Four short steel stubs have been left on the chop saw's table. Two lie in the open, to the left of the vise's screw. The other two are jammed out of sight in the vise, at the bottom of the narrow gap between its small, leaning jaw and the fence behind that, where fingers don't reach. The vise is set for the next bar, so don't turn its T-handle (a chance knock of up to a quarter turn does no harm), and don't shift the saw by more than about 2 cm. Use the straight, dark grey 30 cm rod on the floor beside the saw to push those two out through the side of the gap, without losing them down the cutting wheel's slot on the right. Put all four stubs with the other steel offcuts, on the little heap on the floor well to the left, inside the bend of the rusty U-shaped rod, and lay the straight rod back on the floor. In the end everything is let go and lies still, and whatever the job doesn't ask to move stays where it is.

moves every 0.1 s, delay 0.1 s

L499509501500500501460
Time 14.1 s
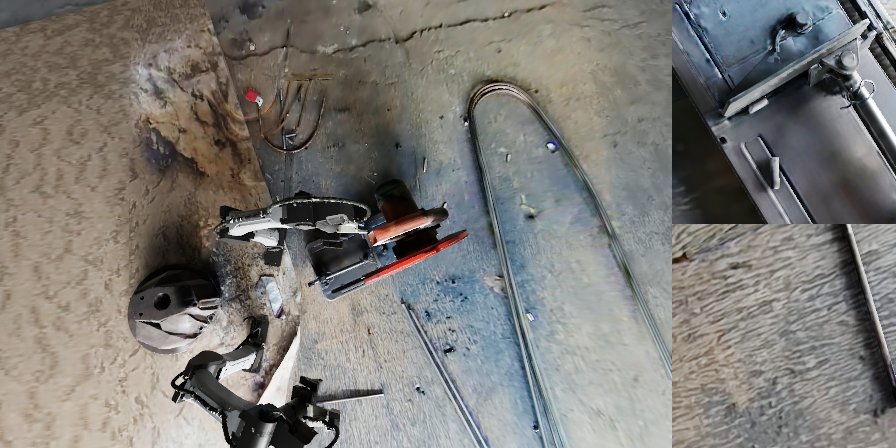C578 R491723167546588495486502401093 L511722291549587493486500401093

L497518502500500502460
L494536503501500505472
L492544505501499505492
L492556507501499505495
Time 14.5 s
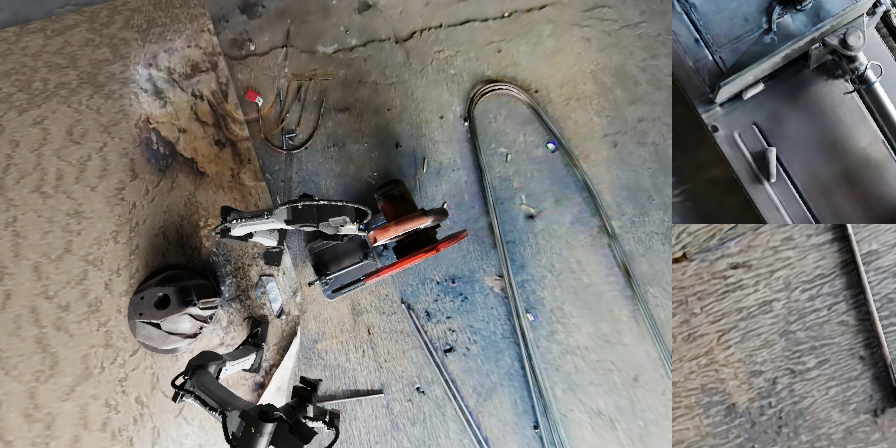C578 R491723167546588495486502401093 L510731291543590493486499401049

L493563510502498505500
L495561510502499504500
L498554510503499502500
L502537509503499500500
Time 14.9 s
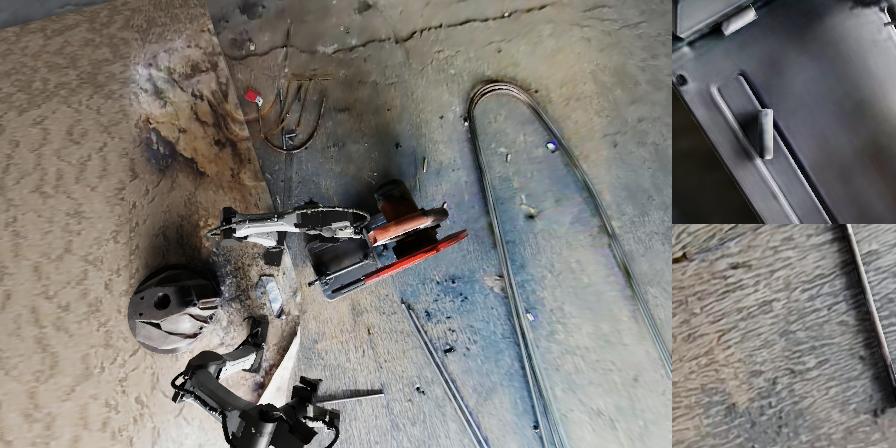C578 R491723167546588495486502401093 L504754293532595493488497401046

L503526508503500498500
L505510507502500497500
L503504505502500497500
L502498504
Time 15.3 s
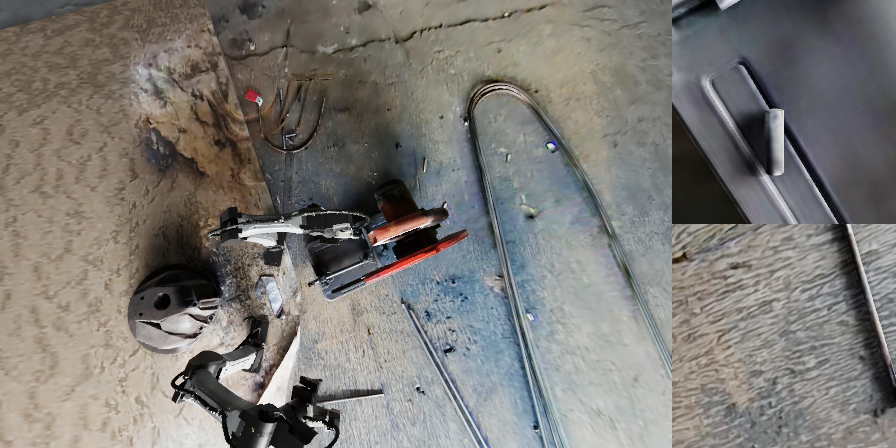C578 R491723167546588495486502401093 L505763294531595495488498401046

L500499503
L498499503
L497499503
L497499502
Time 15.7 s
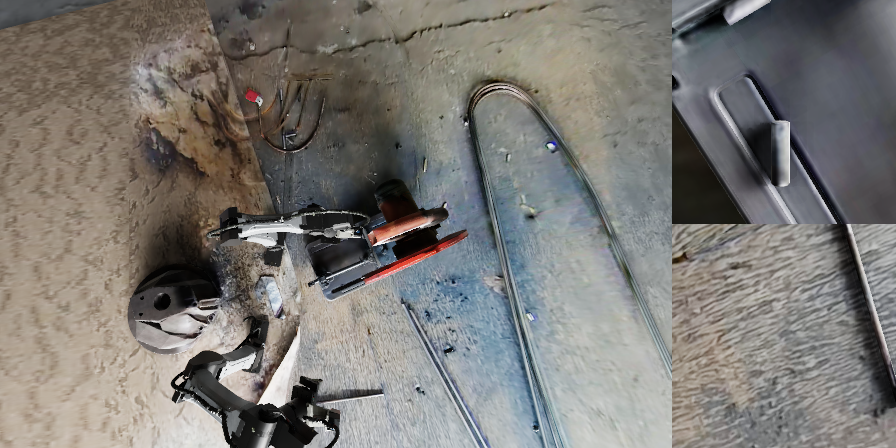C578 R491723167546588495486502401093 L506763295533594495488499401046

L497500502
L498501501
L498501500
hold
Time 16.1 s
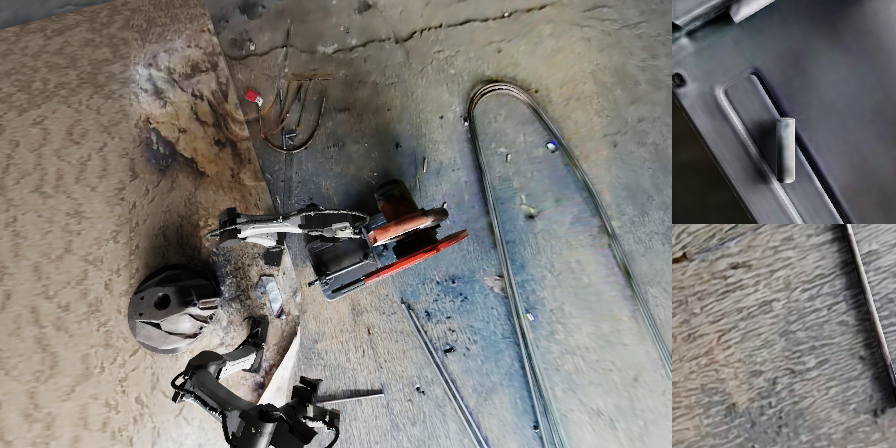C578 R491723167546588495486502401093 L505763295533594496488500401046

hold
L503507499
L507514498
L515525497
L523533496
L523532497499499499500
L521527496
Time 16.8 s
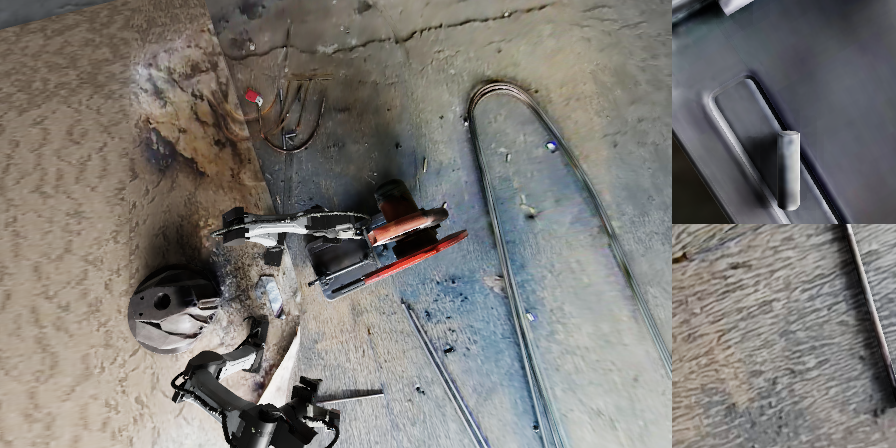C578 R491723167546588495486502401093 L507771295529596496488499401046

L517518497499500496500
L514514497500500496500
L511512496
L509511496
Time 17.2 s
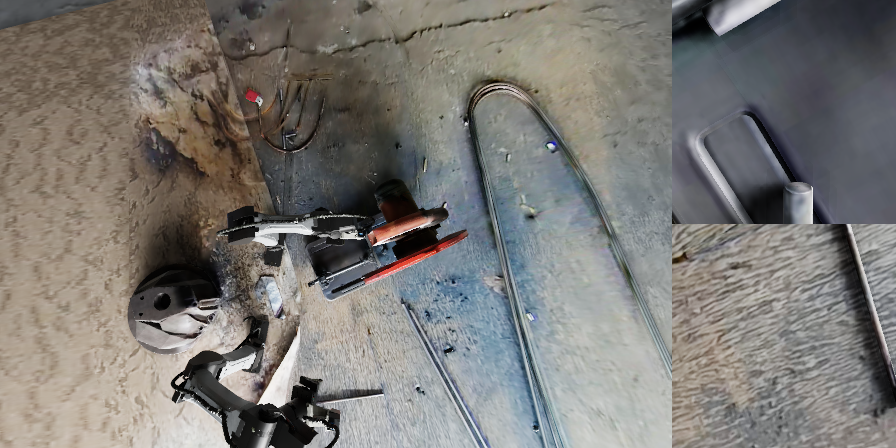C578 R491723167546588495486502401093 L510777296530595496489500401046

L508511496
L507511497
L506509496
L505507496
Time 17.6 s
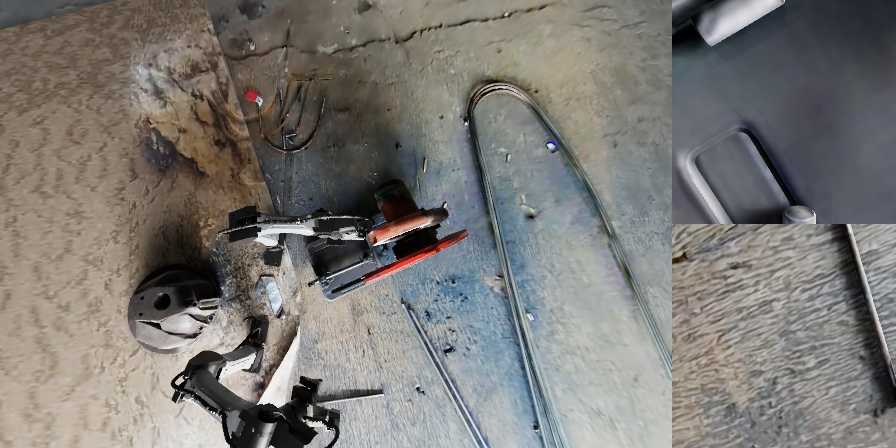C578 R491723167546589495486502401093 L510779295532595496489500401046

L505507496
L505507497
L505507497499500500460
L505507497499500500460
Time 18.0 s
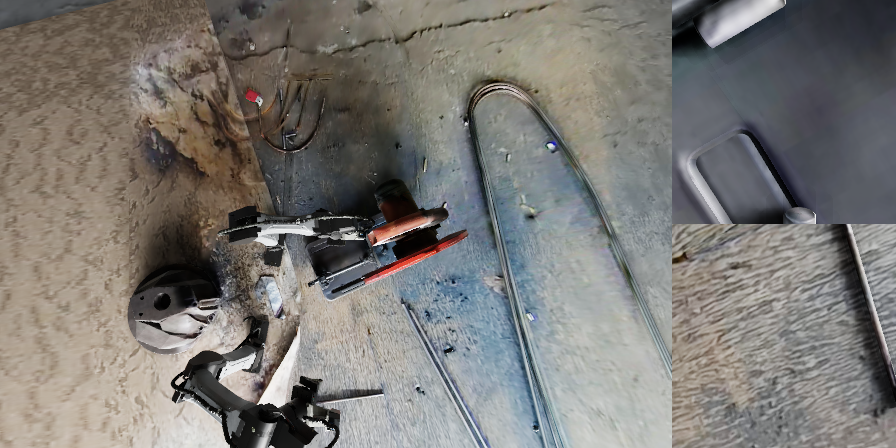C578 R491723167546589495486502401093 L511779296532595497489500401035

L502508496499500501475
L501507495498500501491
L501507496498500501491
L501507495498501501491
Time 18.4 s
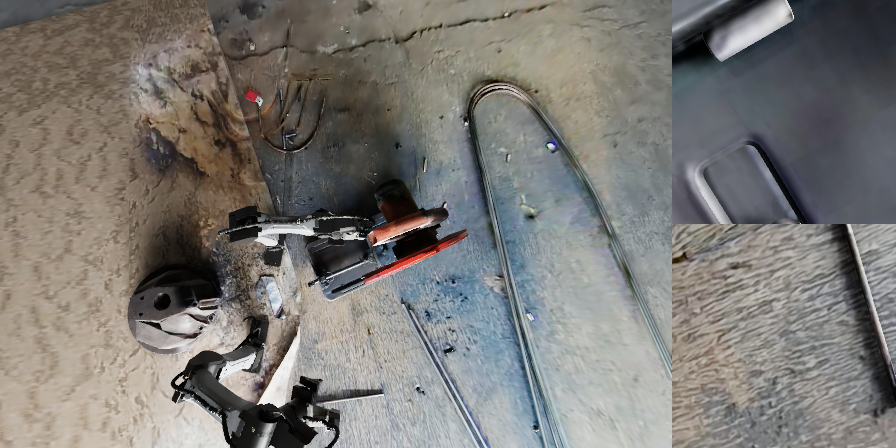C578 R491723167546589495486502401093 L512779296533594497489501401010

L500507495
L501507495
L501507495
L501507495
L501507495
L501507495
L501507495
L500507495
L498499496
L495492496
L489475498
L483458499498500501491
L476449518499494500491
L471449536499488498491
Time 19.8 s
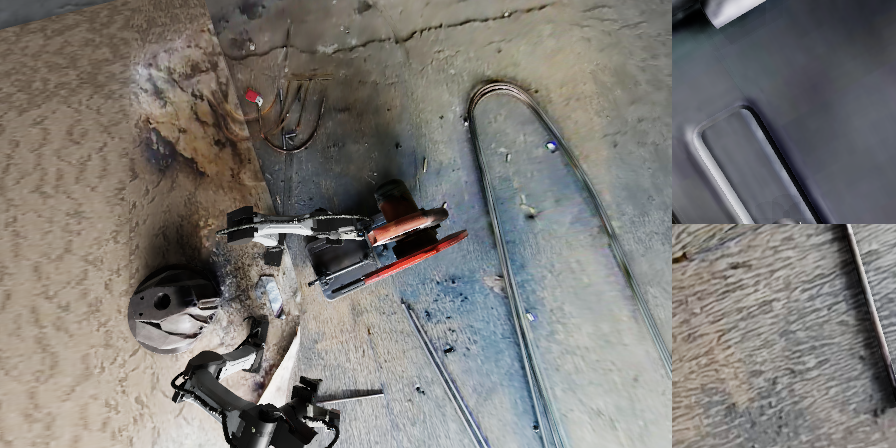C578 R491723167546589495486502401093 L509774296531595497490500401009

L463470557499480500491
L461486563498478502491
L463495563498478502491
L466497562499480500491
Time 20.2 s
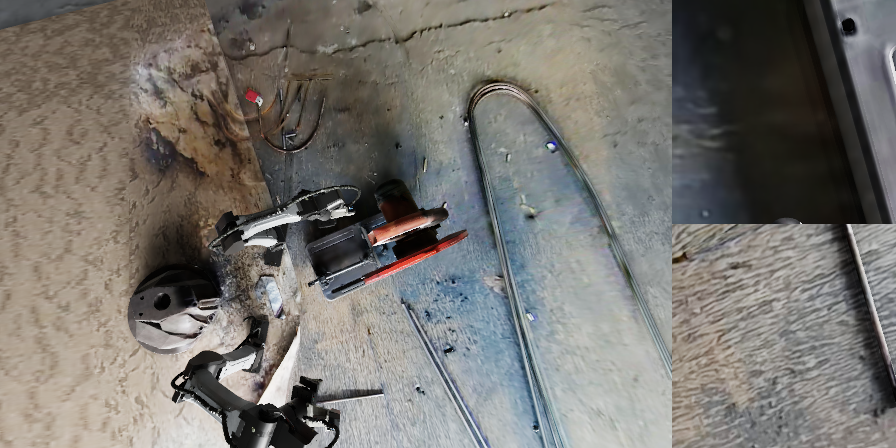C578 R491723167546589495486502401093 L498766316532595506516501401009

L466497561499480499491
L466498562499480499491
L465497562500481498491
L465493564502481496491
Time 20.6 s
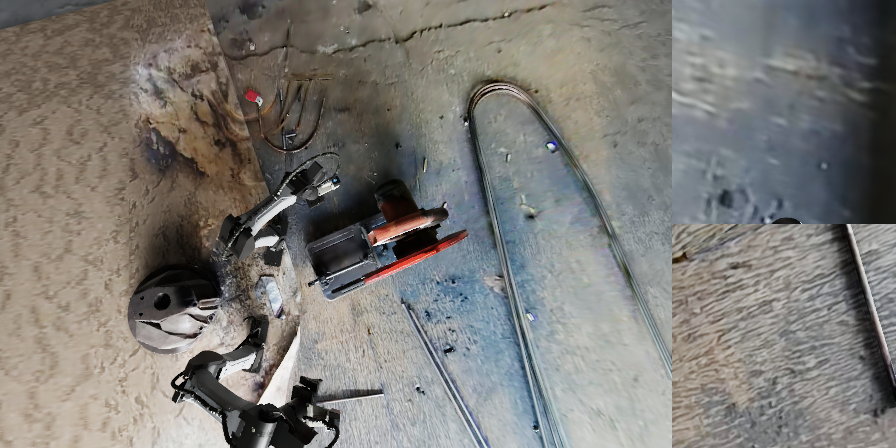C578 R491723167546589495486502401093 L484769337525596512544499410009

L464491565503481496491
L464491566504481496491
L464491567504482496491
L464492568504482496491
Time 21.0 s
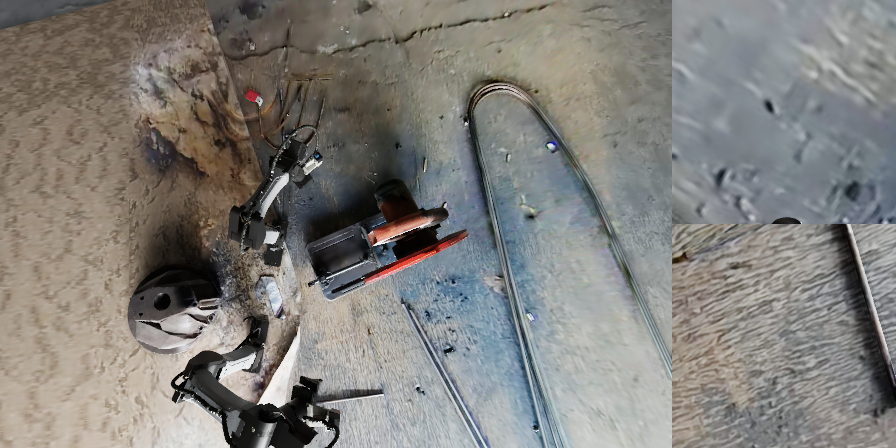C578 R491723167546589495486502401093 L469770357521596518567499425009

L464492570505483496491
L465492571505483497491
L465492572505484497491
L466492572504483498491
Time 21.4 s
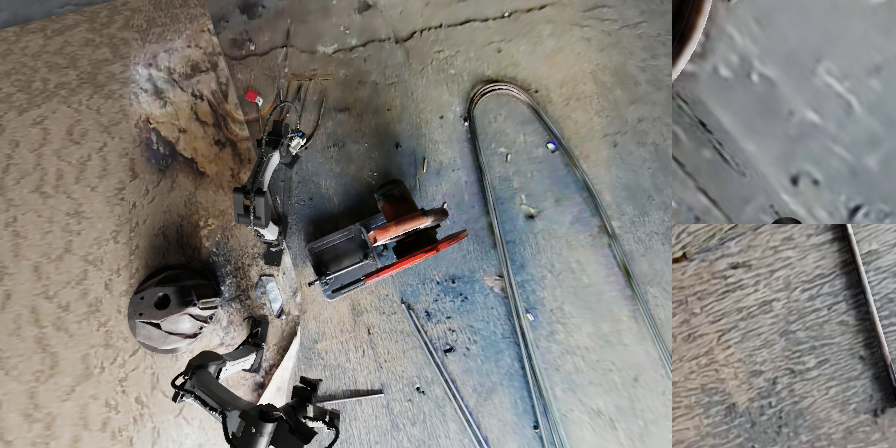C578 R491723167546589495486502401093 L456772378517596523581499441009

L468492565504484498491
L471493557503485498491
L477493541502488499491
L481493530501491499491
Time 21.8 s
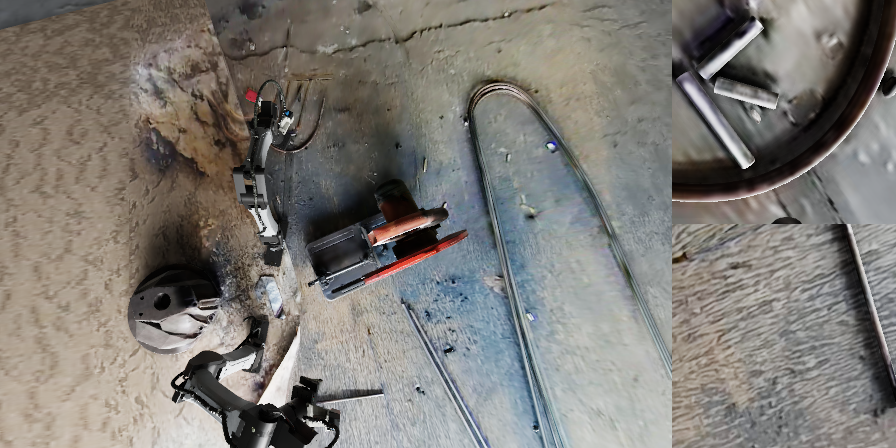C578 R491723167546589495486502401093 L446773399514595528589500455009

L489493515500494500491
L493493507500496500491
L495494502
L496493502
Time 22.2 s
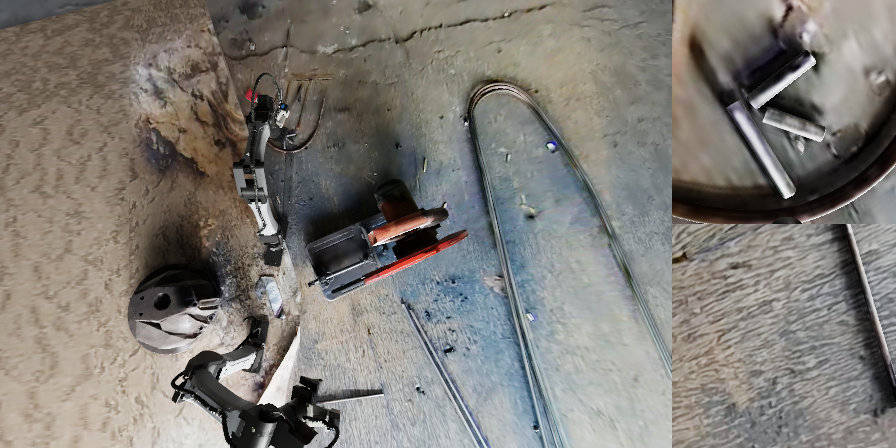C578 R491723167546589495486502401093 L443773404513595529591500459009

L496493502
L496493503
L496494503
L497497502
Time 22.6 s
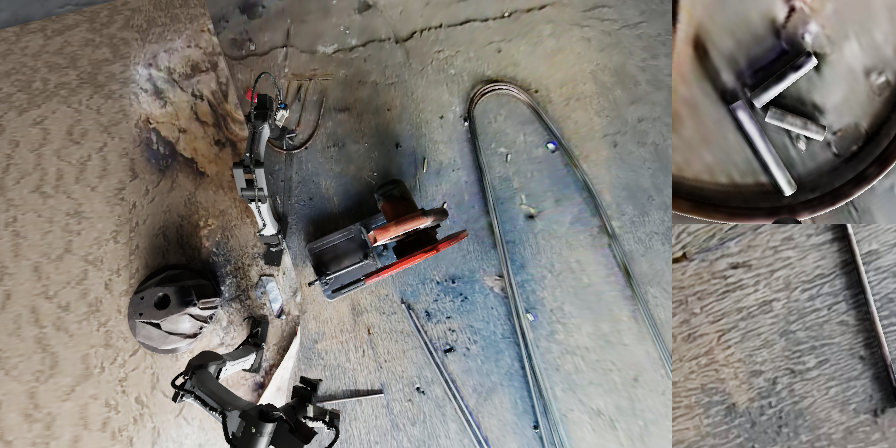C578 R491723167546589495486502401093 L443771404513595529592500460009

hold
hold
hold
hold
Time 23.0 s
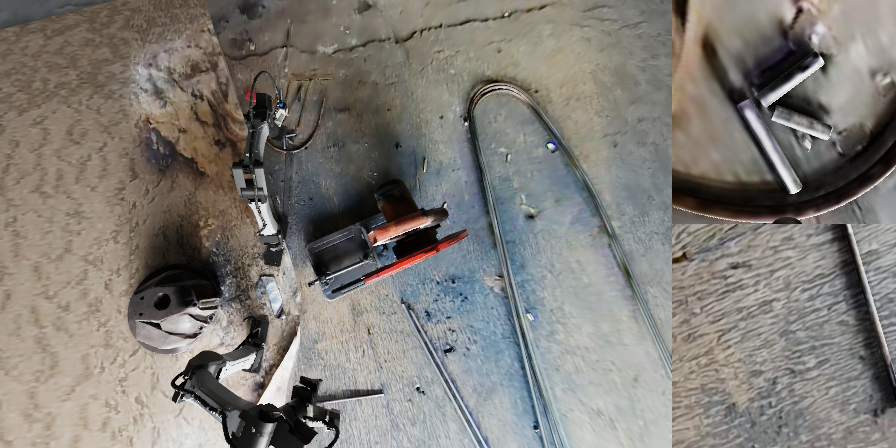C578 R491723167546589495486502401093 L442771404512595529592500461009

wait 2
L505504504500498500491
L510508508500497500491
L521518516501493500491
L530525523501491500491
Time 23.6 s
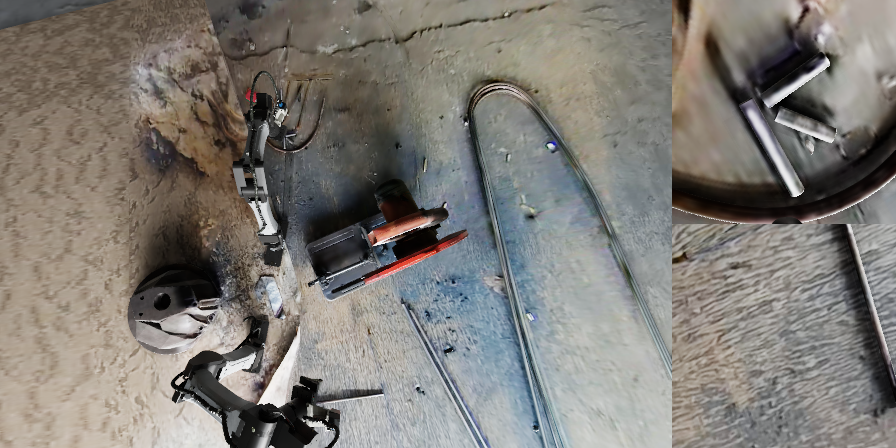C578 R491723167546589495486502401093 L442773405511595528593499464009

L538529527502490499491
L539530530503488499491
L526528523504489500491
L515525516504492500491
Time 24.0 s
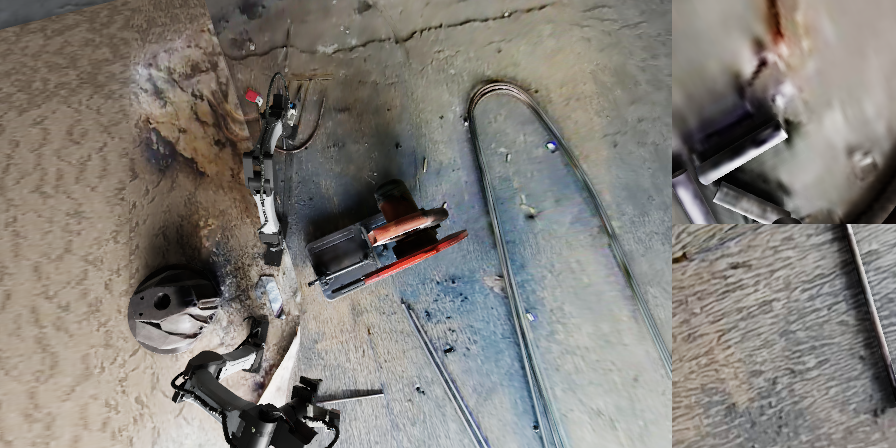C578 R491723167546589495486502401093 L453784411510596527596498472009

L506519509504495500491
L503517503503497500491
L503518499
L503518498
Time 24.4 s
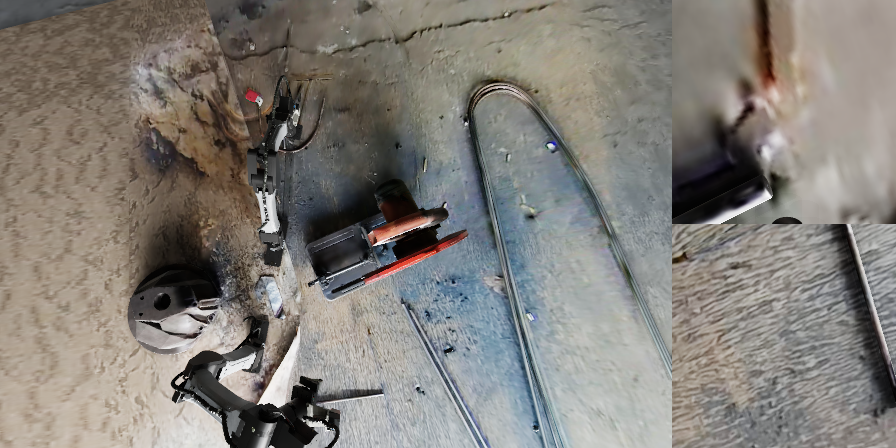C578 R491723167546589495486502401093 L455788414508595530597499477010

L503514498
L503511498
L503508498
L503507498
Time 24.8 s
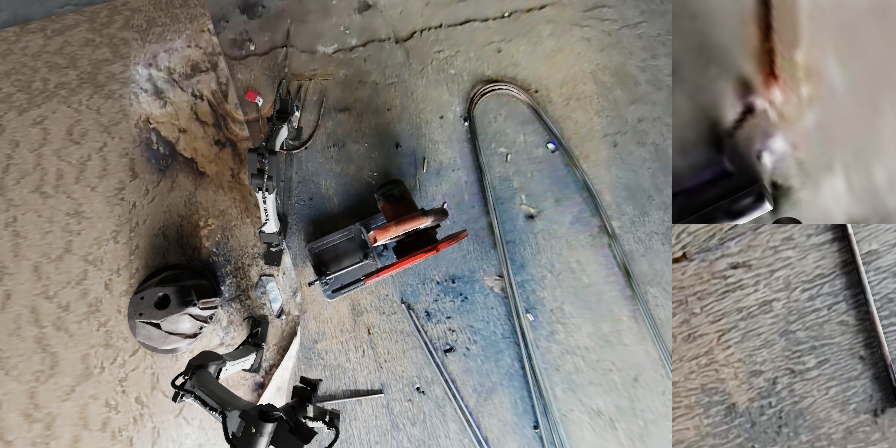C578 R491723167546589495486502401093 L455791414508595531598499478010

L503507497
L502507497
L502504498
L502502499
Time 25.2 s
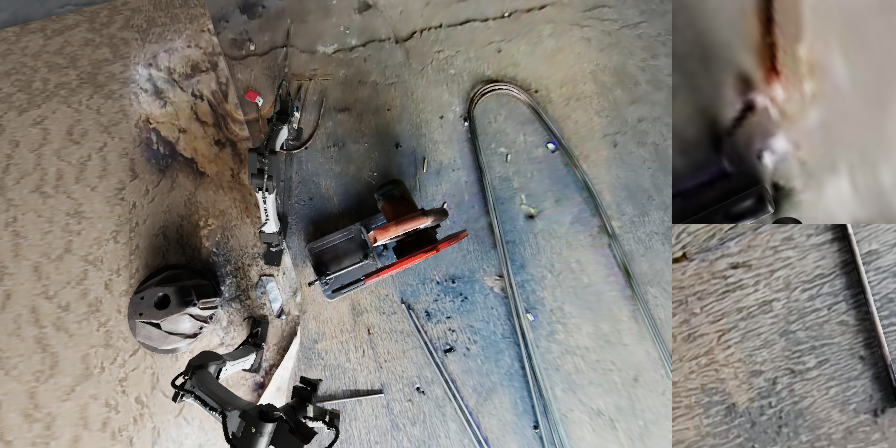C578 R491723167546589495486502401093 L455792414508595531598499478010

L503501500
L502500500
hold
hold
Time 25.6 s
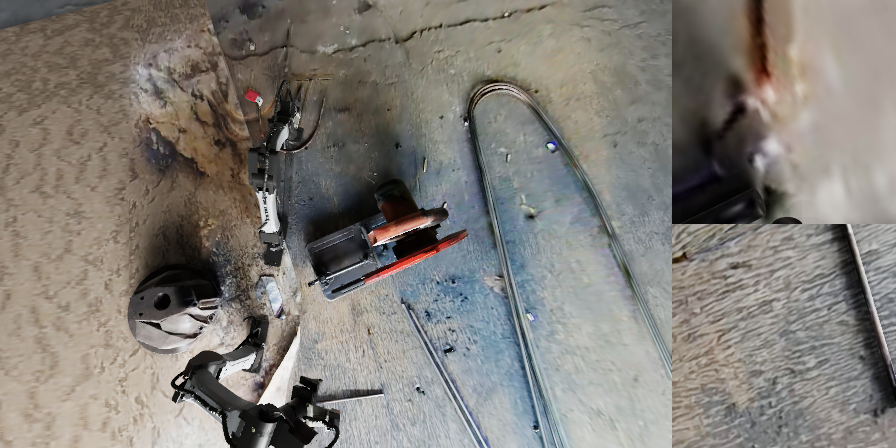C578 R491723167546589495486502401093 L455792414508595531597499478010

L499500500500500500514
L499500500500500500513
L499491500500500500511
L500482500
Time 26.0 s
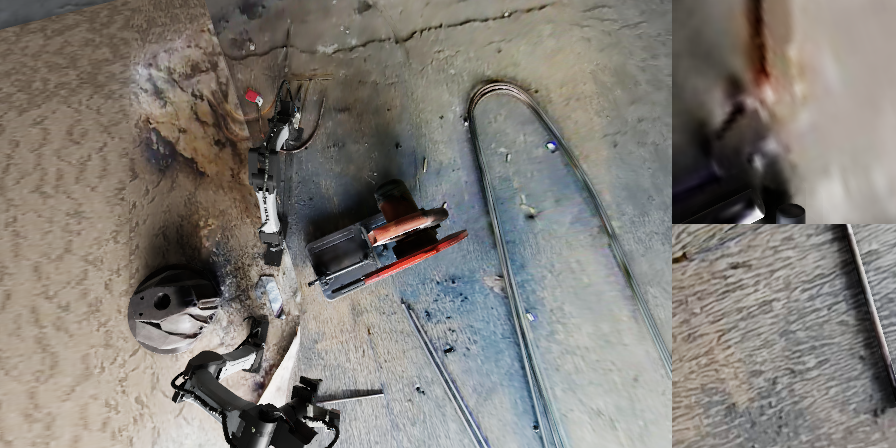C578 R491723167546589495486502401093 L455792414508595531597499478021

L500462498
L501441498
L511437477503505499500
L521439453503508499500
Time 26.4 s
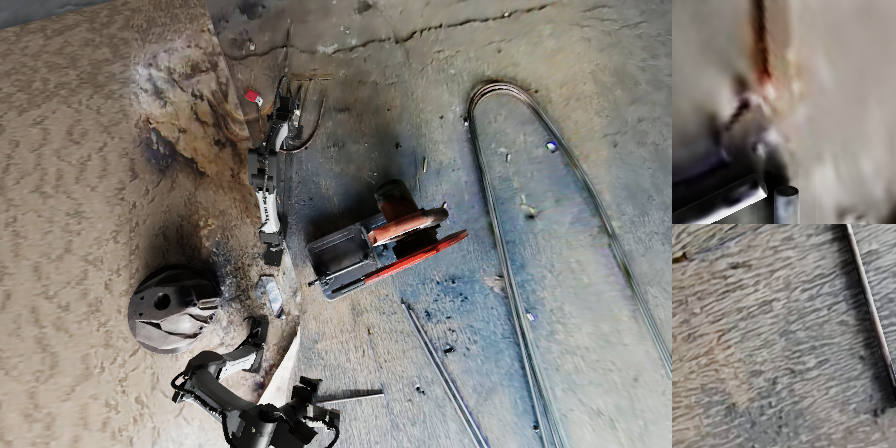C578 R491723167546589495486502401093 L456786414508595530597499477021

L530452429504512499500
L535466423504514499500
L535478424505515498528
L534482430506515498528
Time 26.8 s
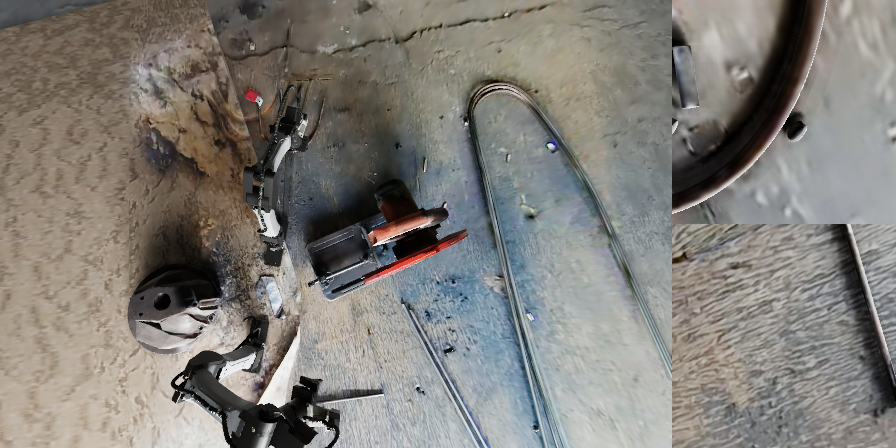C578 R491723167546589495486502401093 L465775391511595529594499466028

L534482433507515497515
L535481433508515496500
L535481432508515495500
L534483431507514495500
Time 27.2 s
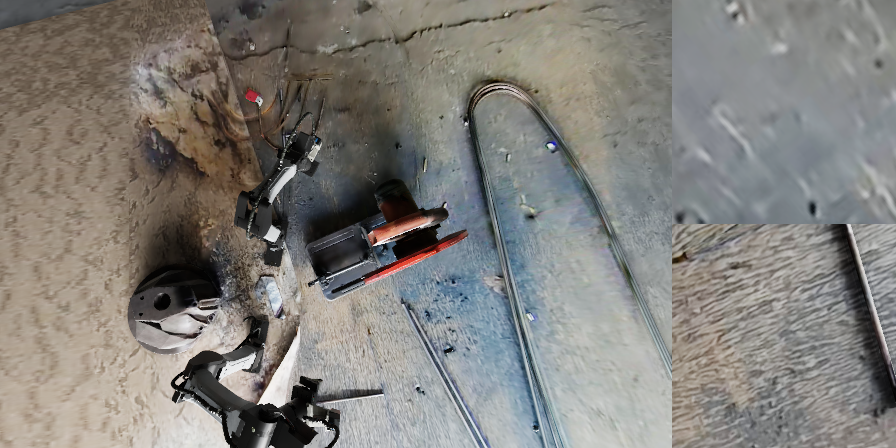C578 R491723167546589495486502401093 L477773366518594529586499449049

L533485431506514496500
L532487431505514496500
L530489429503513497500
L527491428502513497500
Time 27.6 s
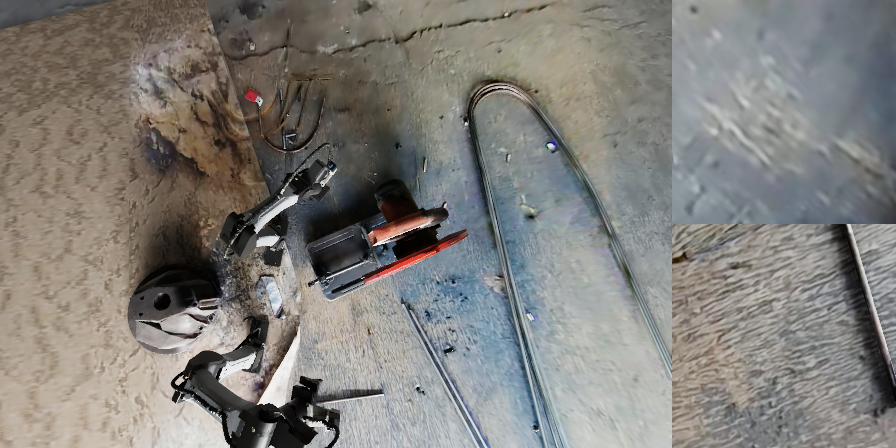C578 R491723167546589495486502401093 L491769342529591529572500431049

L526491428502512497500
L524492430502512497500
L524492431502511497500
L524492433503511497500
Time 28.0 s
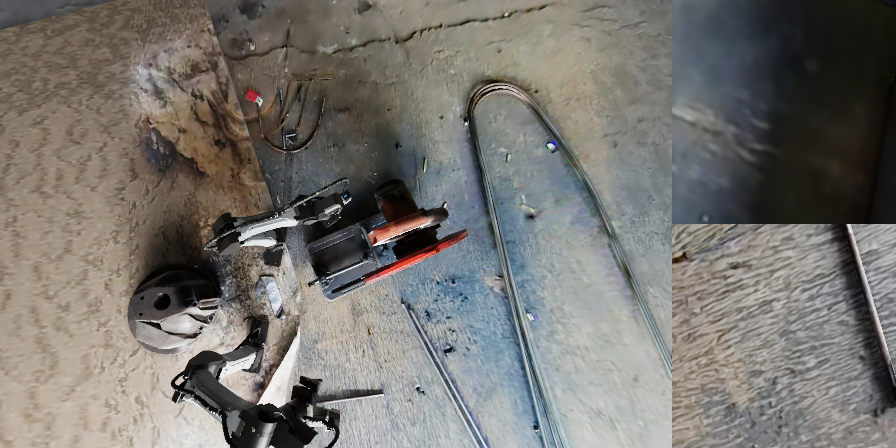C578 R491723167546589495486502401093 L502768316537590523554499416049

L523491441503509497500
L524489450503507496500
L521486466502503495500
L518485476502501494500
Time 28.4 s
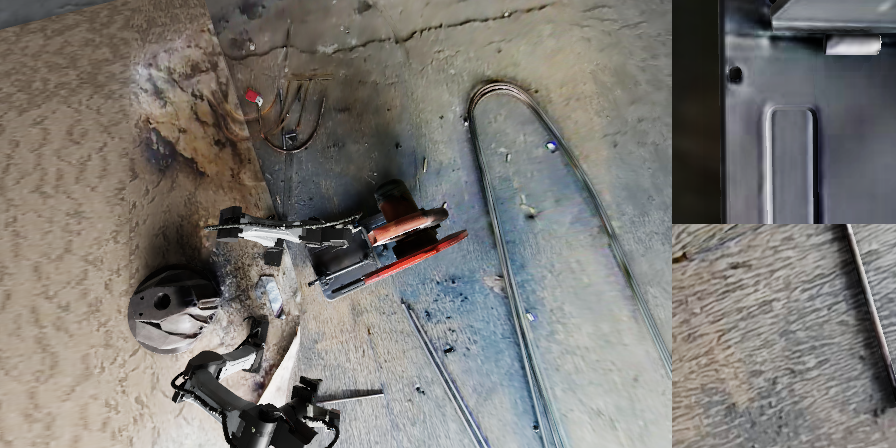C578 R491723167546589495486502401093 L509768294540590518538501408049

L512486490501499494500
L509487498501498495500
L507487502501498495500
L506487503501498496500
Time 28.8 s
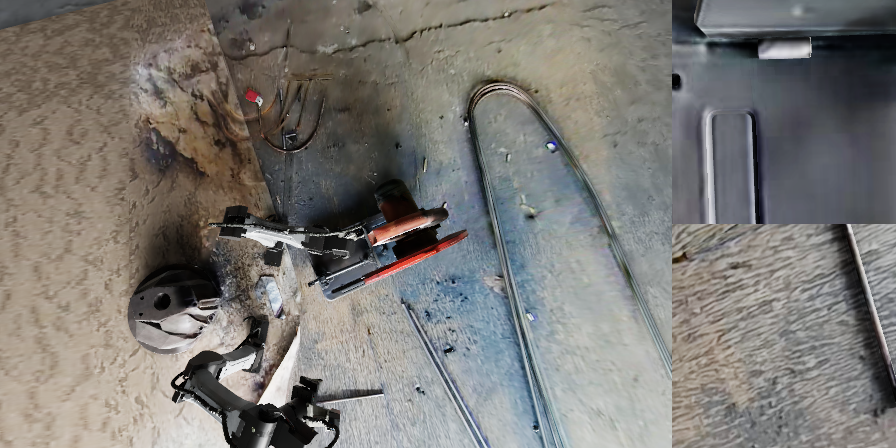C578 R491723167546589495486502401093 L512768289541589517537501407049

L506487502501498496500
L506487502501499496500
L504490502501499497500
L501495501
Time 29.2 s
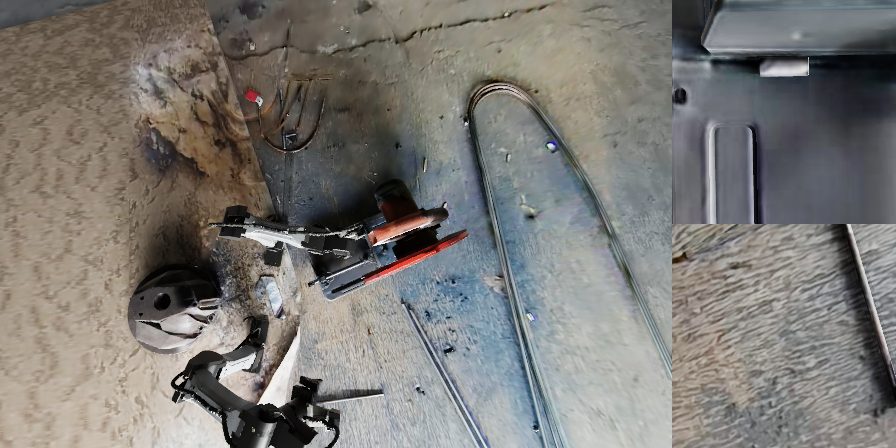C578 R491723167546589495486502401093 L513766289543588518538501408049

L499497501
L499498500
L499498500
L499498500
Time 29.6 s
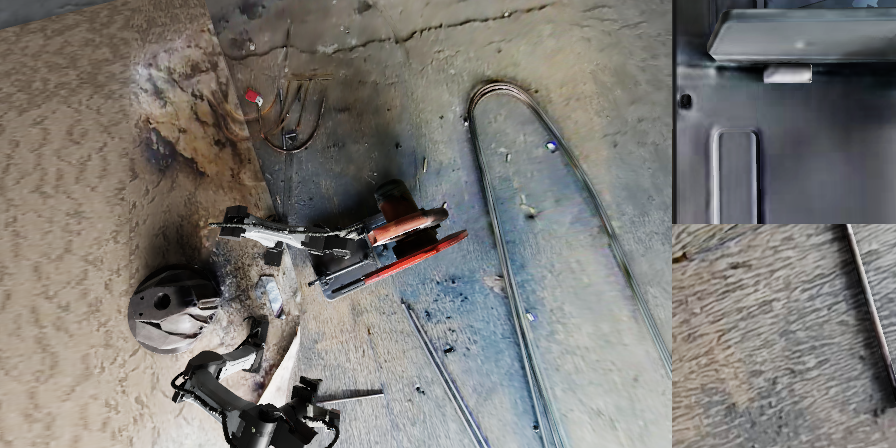C578 R491723167546589495486502401093 L514765290544588519539501408049

L499498500
hold
hold
hold
hold
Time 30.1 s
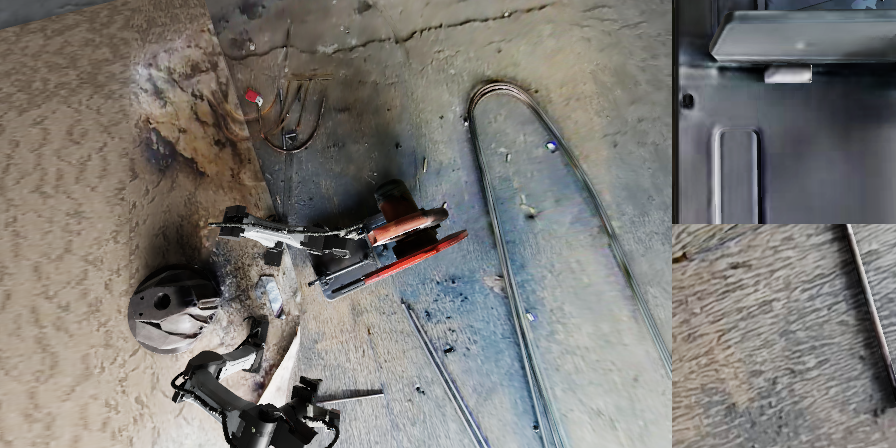C578 R491723167546589495486502401093 L513765290544588519539501408049

L507505502
L515509505
L529517510
L540523514
L542525514
L540524510498502497500
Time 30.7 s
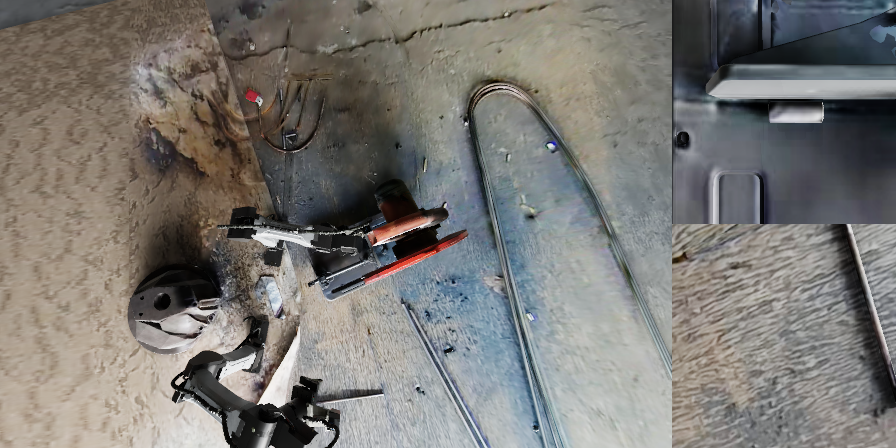C578 R491723167546589495486502401093 L520770293541589521540503408049

L531520505498503496500
L524518503498503496500
L517516502498503497500
L512517502498502498500
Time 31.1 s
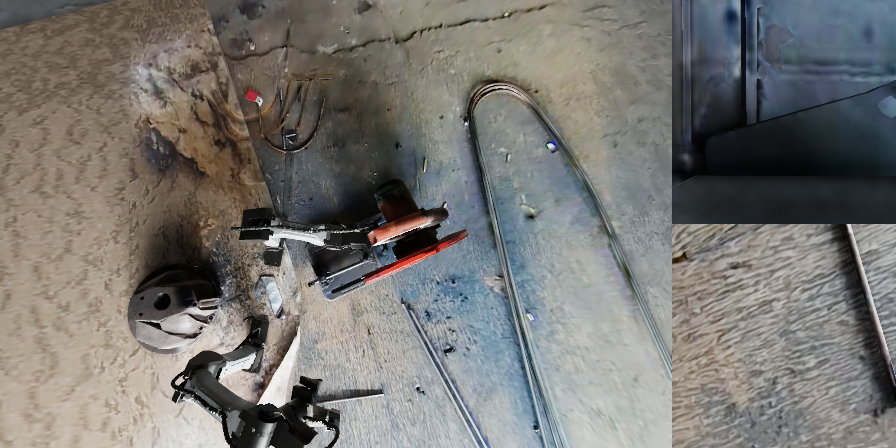C578 R491723167546589495486502401093 L528775295544588521539502408049

L507519502
L503522502
L501520502
L499518501498501503500
